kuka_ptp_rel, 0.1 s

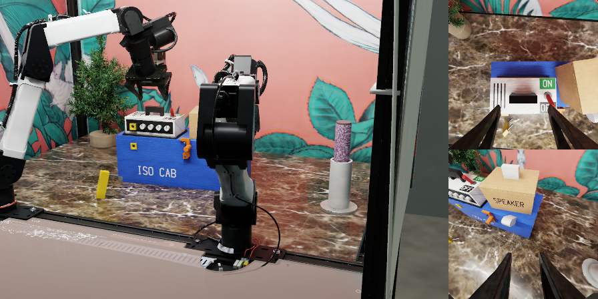R joints 14 40 40 -32 -9 -6, 250 -211 195, 74 34 -58, 42 -91 0, 41. L joints -46 110 121 -80 -21 -43, 352 65 246, 47 3 -88, 7 -100 0, 74. Camera -973 -642 518, 90 34 -27, 35 -94 0

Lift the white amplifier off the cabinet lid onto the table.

R: GRIP(39.6)
L: PTP_REL {A1 0.15, A2 -0.41, A3 -1.75, A4 1.55, A5 0.06, A6 0.16}
L: GRIP(75.2)
